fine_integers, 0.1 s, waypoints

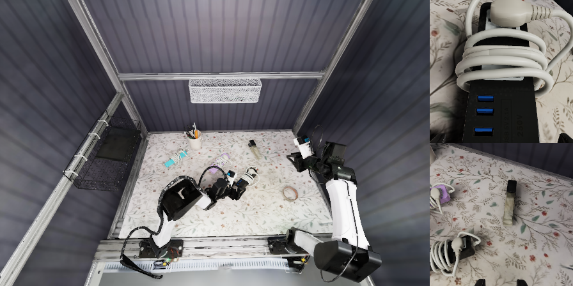R 326 -317 287, 73 34 -59, 42 -91 -1, 23. L 293 -93 31, 43 -80 -41, -69 -59 42, 80. Camera -86 49 912, 63 -1 -78, -2 -100 -1
32623,-31734,28740,-25736,-5519,-13070,2304,29309,-9259,3092,20522,-6319,9819,8029

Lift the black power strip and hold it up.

32707,-31829,28802,-25728,-5518,-13124,2237,30066,-10475,2840,20515,-6379,9965,8000
